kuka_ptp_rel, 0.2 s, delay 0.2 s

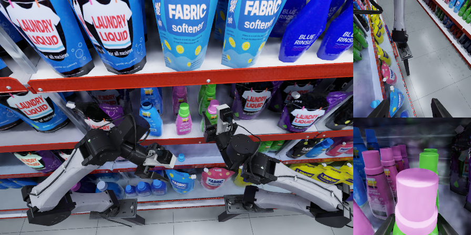R joints 64 50 58 -6 49 -1, 233 -119 420, 97 26 0, 26 -97 0, 49. L joints -57 71 95 -77 39 39, 54 37 364, -27 -73 -62, -94 34 1, 54. Camera -136 -3 969, 54 1 -84, -3 -100 -3

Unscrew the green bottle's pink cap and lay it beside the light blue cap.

R: PTP_REL {A1 -0.11, A2 1.25, A3 4.50, A4 -3.36, A5 -0.11, A6 0.00}
R: GRIP(5.6)
L: GRIP(53.1)
